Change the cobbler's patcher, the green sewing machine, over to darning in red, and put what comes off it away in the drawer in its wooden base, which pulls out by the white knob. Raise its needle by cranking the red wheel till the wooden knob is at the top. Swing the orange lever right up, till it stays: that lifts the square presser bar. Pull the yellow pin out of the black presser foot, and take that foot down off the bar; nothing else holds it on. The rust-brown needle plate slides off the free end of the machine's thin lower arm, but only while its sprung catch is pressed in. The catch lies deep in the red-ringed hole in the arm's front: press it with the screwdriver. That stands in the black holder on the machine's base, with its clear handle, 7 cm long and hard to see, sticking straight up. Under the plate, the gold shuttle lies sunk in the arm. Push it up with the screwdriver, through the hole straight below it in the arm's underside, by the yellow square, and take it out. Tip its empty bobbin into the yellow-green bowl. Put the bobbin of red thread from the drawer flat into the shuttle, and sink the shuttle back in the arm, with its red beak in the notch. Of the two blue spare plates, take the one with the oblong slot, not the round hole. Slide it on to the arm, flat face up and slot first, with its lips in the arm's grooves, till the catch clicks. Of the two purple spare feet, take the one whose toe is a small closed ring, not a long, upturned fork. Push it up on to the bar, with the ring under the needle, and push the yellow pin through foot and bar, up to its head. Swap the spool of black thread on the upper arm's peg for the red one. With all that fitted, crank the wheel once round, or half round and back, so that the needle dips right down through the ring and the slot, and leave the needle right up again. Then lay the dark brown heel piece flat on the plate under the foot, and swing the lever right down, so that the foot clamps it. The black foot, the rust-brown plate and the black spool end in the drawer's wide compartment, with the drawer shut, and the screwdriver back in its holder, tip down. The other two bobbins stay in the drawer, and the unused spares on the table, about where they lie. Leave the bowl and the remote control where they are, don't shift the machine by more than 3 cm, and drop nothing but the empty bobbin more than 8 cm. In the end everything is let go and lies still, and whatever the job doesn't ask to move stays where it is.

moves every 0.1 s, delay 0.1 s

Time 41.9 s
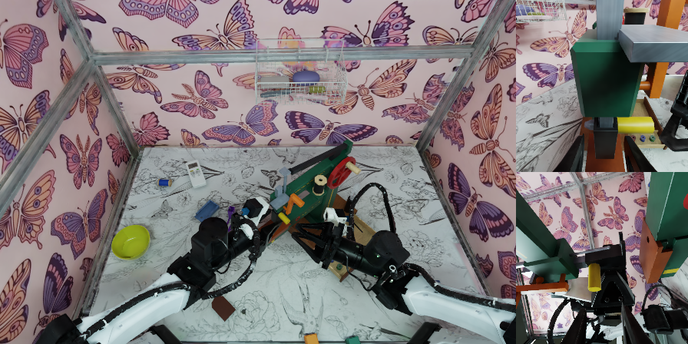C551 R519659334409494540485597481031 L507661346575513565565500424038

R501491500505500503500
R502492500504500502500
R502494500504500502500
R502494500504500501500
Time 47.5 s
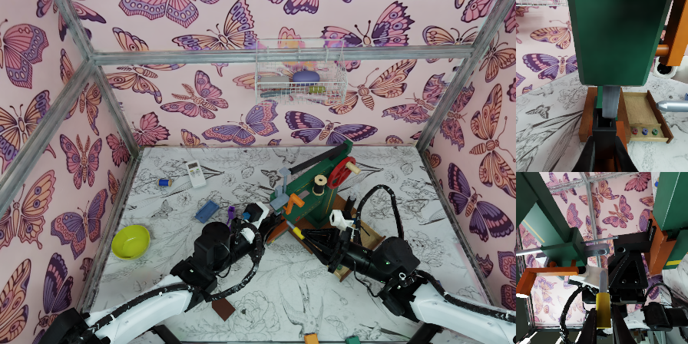C551 R522658332409490540483597485013 L507667346573516566567500426017

L504499498503502497490
L504502498502502498490
L503501498501502498490
L503501497
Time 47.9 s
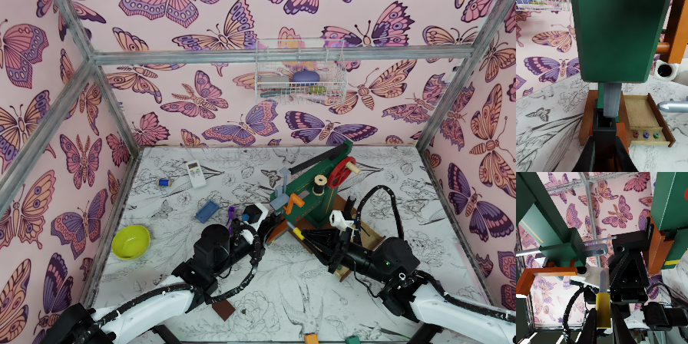C551 R522658332409490540483597485013 L507667347573513567567500426017

L503501497
L503501497
L503501497
L503501497
L503501497
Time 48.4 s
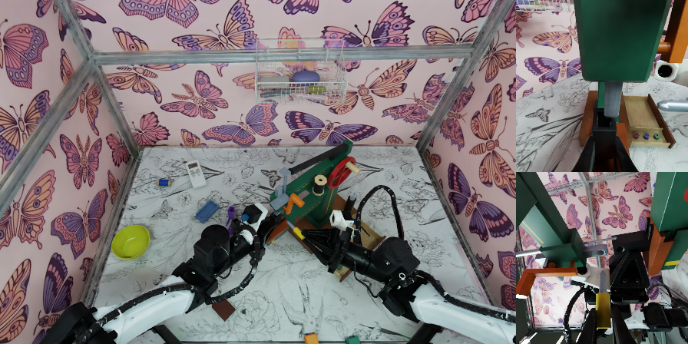C551 R522658332409490541483597485013 L507667347573512567567499426017

L503501497
L503501498
L503501498
L502501498
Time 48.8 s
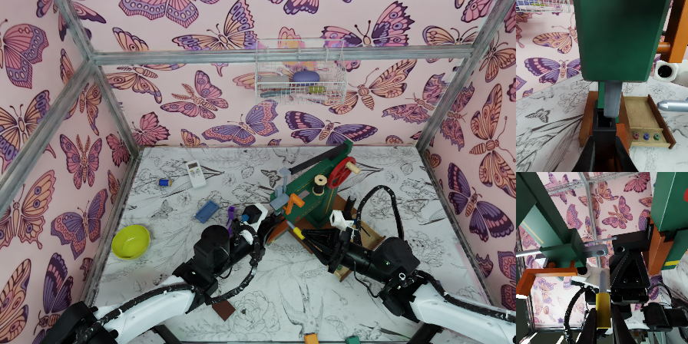C551 R522658332409490541483597485013 L507667347573512567567499426017

L502501498
L501501498
L501501498
hold
